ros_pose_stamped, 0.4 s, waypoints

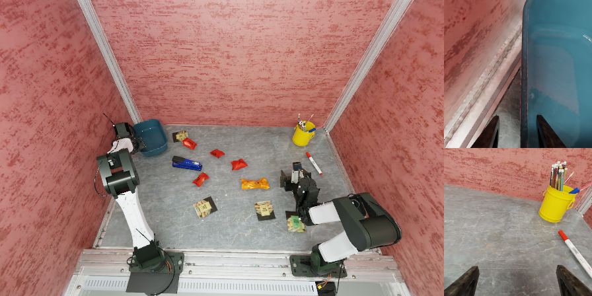R 367 -258 98, 96 0 -27, 5 -98 19, 84. L 541 527 43, 58 18 -80, 50 -85 16, 42. Camera -128 57 876, 63 1 -78, 2 -100 0
right_pose: {position: {x: 0.3675, y: -0.2579, z: 0.0976}, orientation: {x: 0.792, y: 0.079, z: 0.602, w: 0.062}}
right_gripper: {position: 0.0840}
left_pose: {position: {x: 0.5407, y: 0.5271, z: 0.0433}, orientation: {x: -0.908, y: -0.271, z: -0.320, w: 0.005}}
left_gripper: {position: 0.0418}

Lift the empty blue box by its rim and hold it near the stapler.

right_pose: {position: {x: 0.3652, y: -0.1379, z: 0.0976}, orientation: {x: 0.781, y: 0.343, z: 0.520, w: -0.046}}
right_gripper: {position: 0.0829}
left_pose: {position: {x: 0.5467, y: 0.5272, z: 0.0473}, orientation: {x: -0.905, y: -0.269, z: -0.330, w: 0.005}}
left_gripper: {position: 0.0000}
